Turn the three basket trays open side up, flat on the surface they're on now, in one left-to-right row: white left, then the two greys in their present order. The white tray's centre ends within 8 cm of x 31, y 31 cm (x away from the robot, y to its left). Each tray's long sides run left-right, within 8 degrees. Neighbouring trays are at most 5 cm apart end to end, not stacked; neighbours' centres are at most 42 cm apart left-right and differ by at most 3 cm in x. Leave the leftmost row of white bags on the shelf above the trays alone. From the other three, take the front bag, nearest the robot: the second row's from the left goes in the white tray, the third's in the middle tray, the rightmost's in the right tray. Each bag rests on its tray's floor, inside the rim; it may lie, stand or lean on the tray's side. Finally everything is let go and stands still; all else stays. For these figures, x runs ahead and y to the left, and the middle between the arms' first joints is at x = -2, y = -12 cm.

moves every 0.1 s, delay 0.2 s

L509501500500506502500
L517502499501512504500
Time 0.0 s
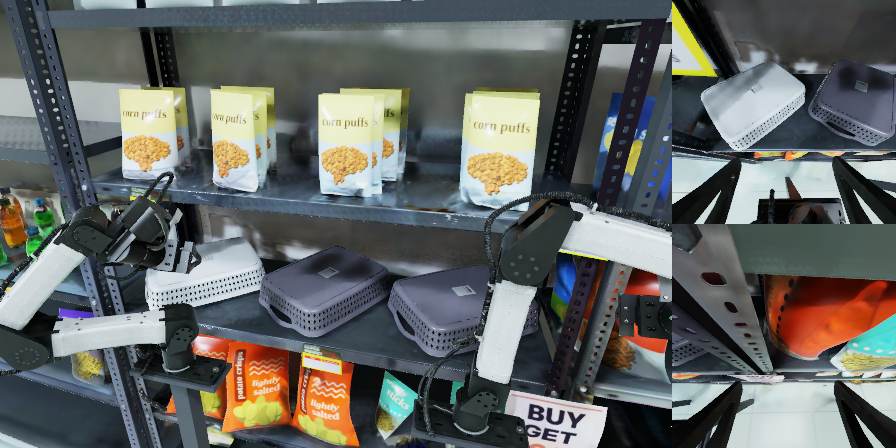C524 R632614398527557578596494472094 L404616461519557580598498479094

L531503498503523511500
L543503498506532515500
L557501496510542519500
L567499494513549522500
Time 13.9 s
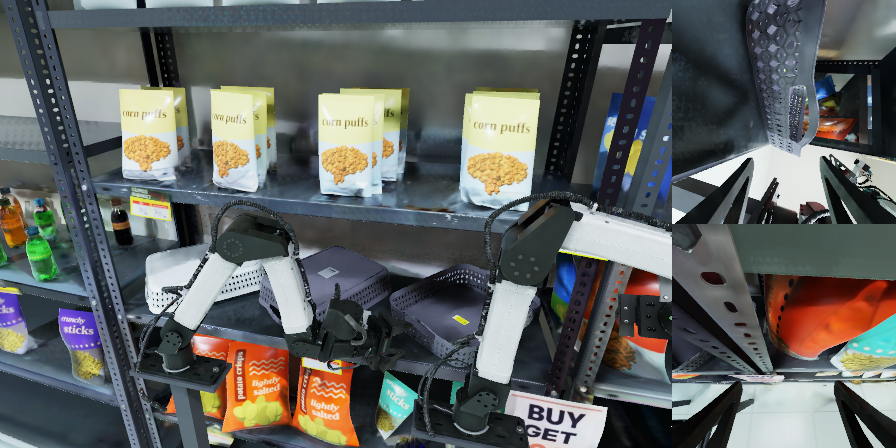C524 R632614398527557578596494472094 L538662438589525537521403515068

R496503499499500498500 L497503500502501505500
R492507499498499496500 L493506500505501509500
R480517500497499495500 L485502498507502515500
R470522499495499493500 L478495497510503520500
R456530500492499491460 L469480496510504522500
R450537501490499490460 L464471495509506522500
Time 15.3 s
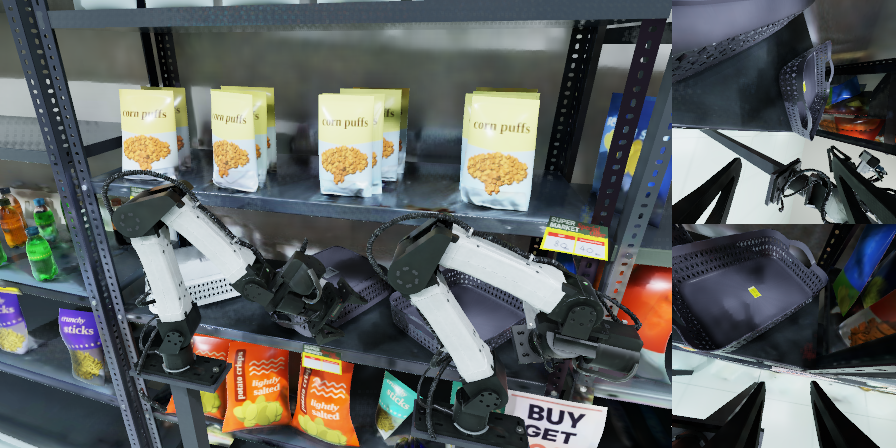C524 R589641414516567572598481496046 L503649443576557532555418515093

R445487540514485509500 L424519522487490508500
R444487538519484512500 L427519528491488506500
R450490534519484514500 L436515536498485501500
R455490534518483512500 L445510541504484497500
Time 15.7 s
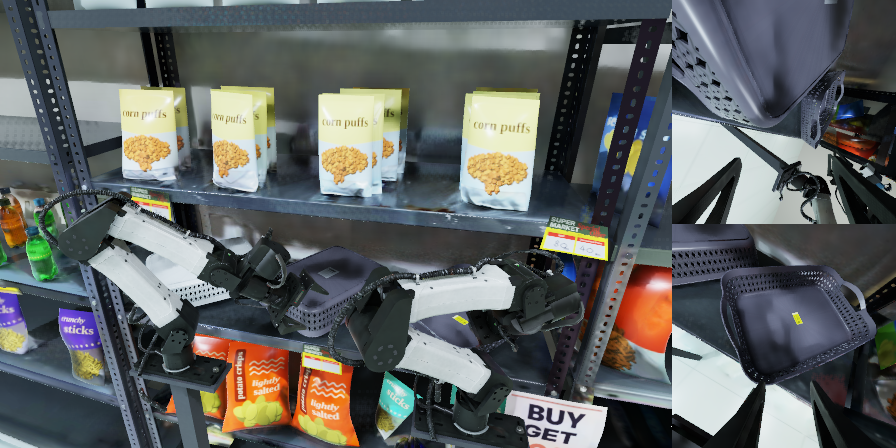C524 R567640427492562578594480526046 L478651452570563534553423535093

R462492534514483512500 L453511539508485497500
R466494536513484510500 L460511538511486497500
R477498534511490506500 L476508524509491498500
R484501533510494502500 L488501515508496497500
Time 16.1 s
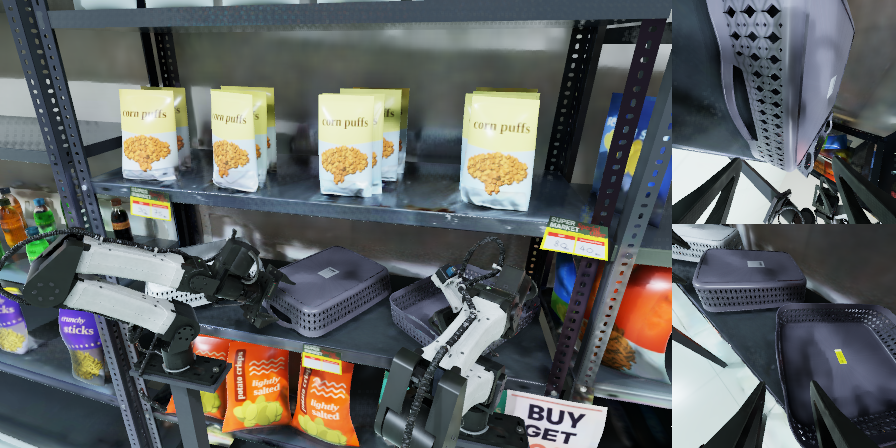C524 R549642434460550577585490551046 L461656467561560552541420544093

R493494528510499500500 L499493506507500496500
R499487524511501498500 L502490504506502497500
R505483519512504497500 L502490503505502497500
R506486515510504497500 L502491502504502498500
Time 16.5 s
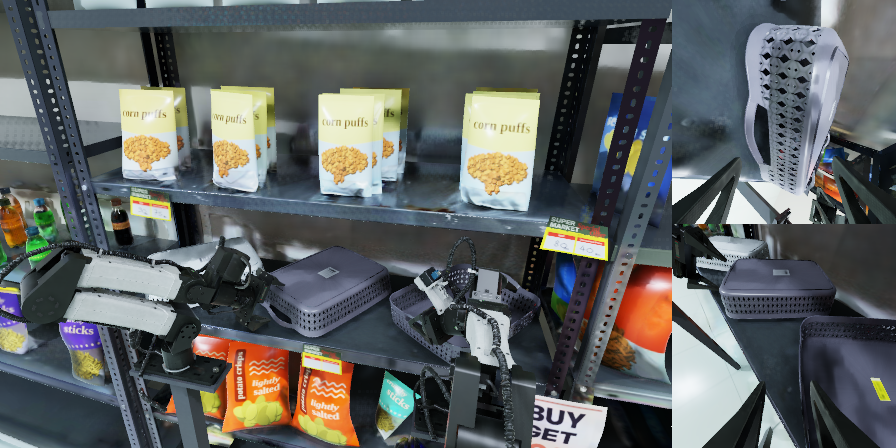C524 R543646438450547572580494560046 L457659470559558556538418544093

R506490512508503497500 L502491501504502498500
R505491510507503497500 L502493501504502499500
R505491509507503498500 L501494501503501499500
R505492509506503498500 L501496501
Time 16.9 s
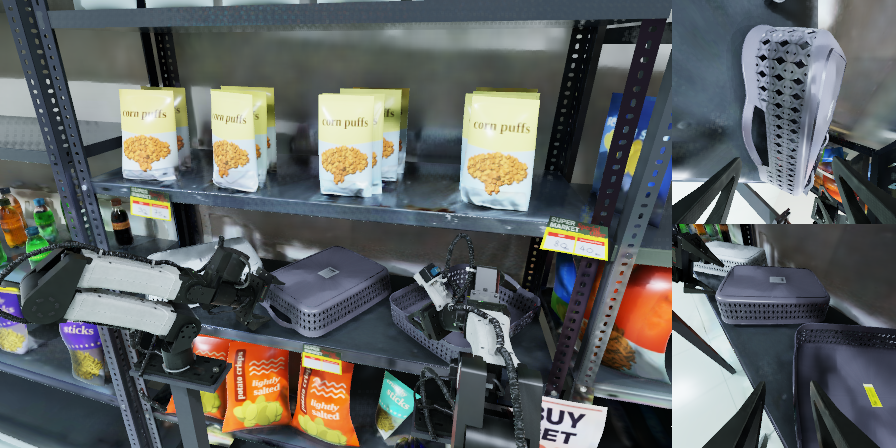C524 R543644440451545575581491558046 L458658470560556557538417541093

R504492508506502498500
R503492506505501498500
R502495504503501499500
R501497502
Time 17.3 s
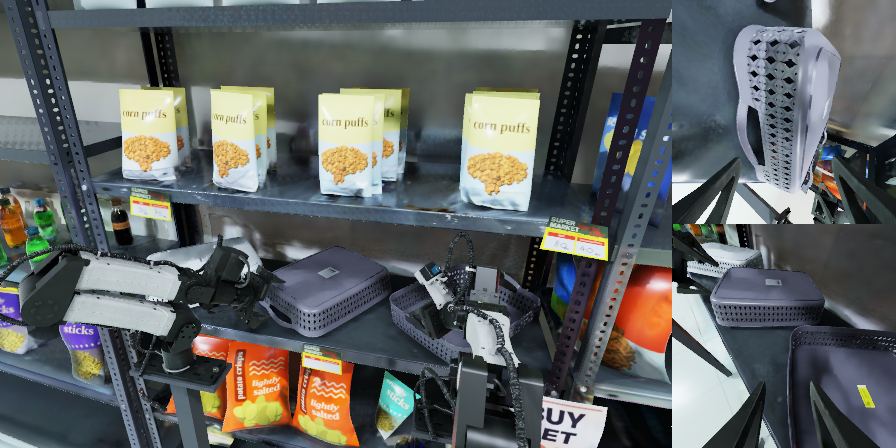C524 R544643442453543577582488556046 L458657471561555558538416540093

hold
hold
hold
hold
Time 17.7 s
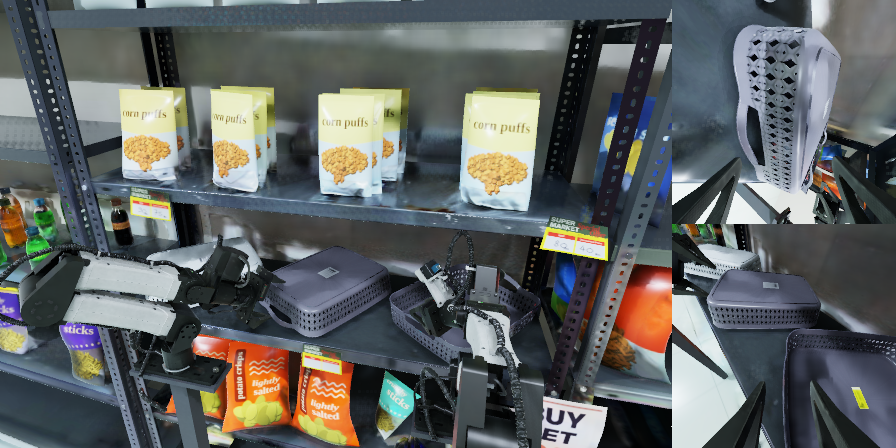C524 R544643442454542578582487556046 L458657471561555558538416540093

R501503500499500498500 L503498501501501499500
R502507502498502497500 L506496503501501498500
R500515503495502495500 L509497505502501497500
R500523505493502494500 L512500507
R501529505490503493500 L513502509
R503531506489504493500 L513501510502501498500
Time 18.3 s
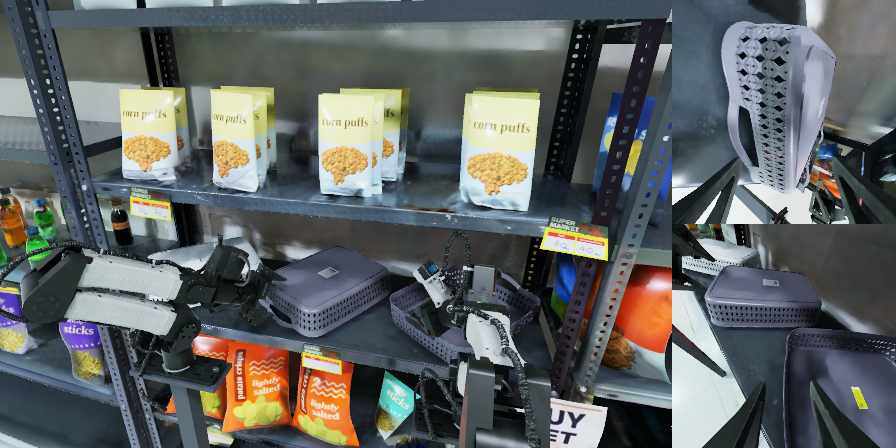C524 R543644443455544577581485556046 L460656472562553558536415539093

R503523505492504494500 L513497511503501496500
R504517505494504495500 L514494512504501495500
R505510504497503497500 L513494512505500495500
R504506503498502498500 L512495512505500495500
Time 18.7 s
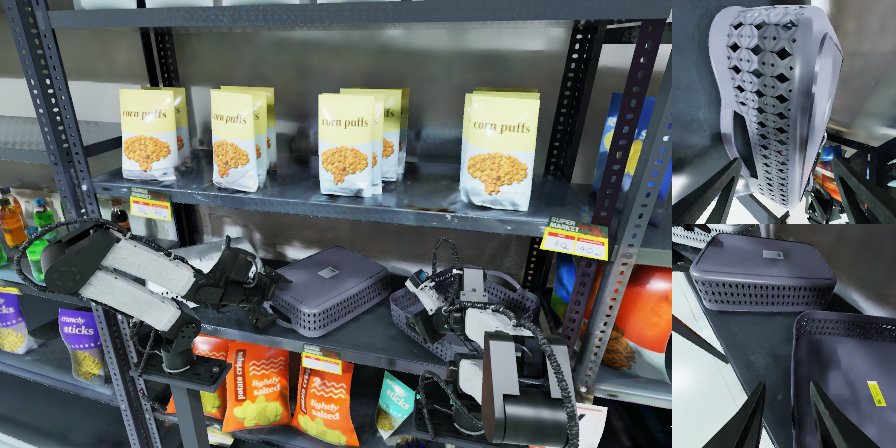C524 R542652443458555572581487557046 L463659474562554557537416539093

R503504502499502499460 L512496512505500495500
R502503501499501499460 L511498512504500496500
R502503500499501499477 L509500511503500497500
R501504499498500500495 L508499510503500497500
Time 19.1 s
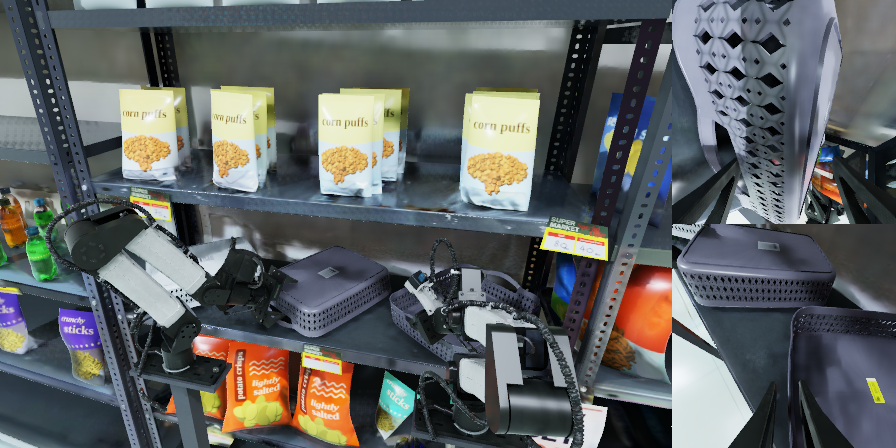C524 R543653444461556573582485556005 L466661477563552558536414537093

R503497502499502500500 L507496509503500497489
R505490506501504499500 L507493508503500497489
R503485513502509499496 L503491505503500497468
R503479520503514500496 L501492502503500498474
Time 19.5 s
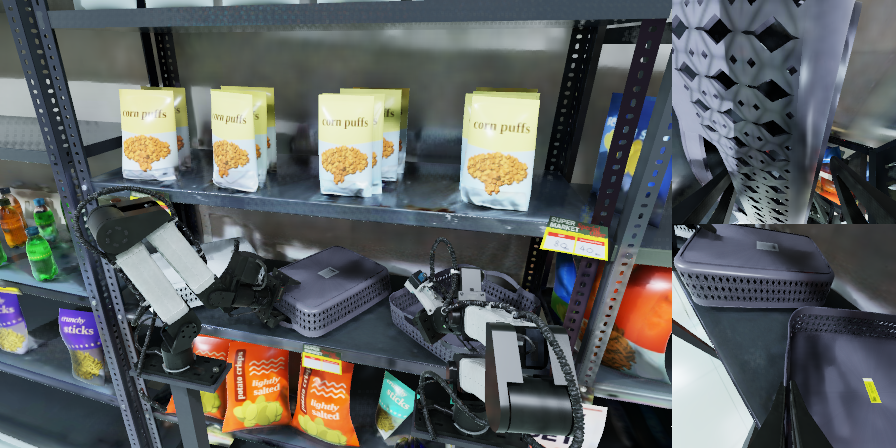C524 R543653445461556573582484556005 L468662479564550559534413536083

R500477530503522502496 L501480503504500496460
R500477538503529504496 L499480501503500498460
R501480544503535505497 L497473499502499499460
R506483548503540505497 L496472498501499500460
